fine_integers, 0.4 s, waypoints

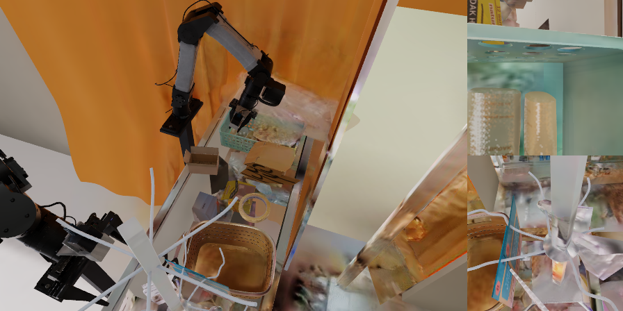R 278 -349 311, 83 3 -55, 3 -100 -1, 95. L 234 293 46, -26 -38 -89, -96 0 28, 30. Camera 519 -435 820, -24 60 -77, 93 37 0
27831,-34881,31095,-27455,-296,-14755,9460,23374,29322,4604,19399,-18403,1020,2960

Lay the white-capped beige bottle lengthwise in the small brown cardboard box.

27834,-34879,31103,-27452,-298,-14759,9460,23248,28621,3119,19334,-18270,1315,3010
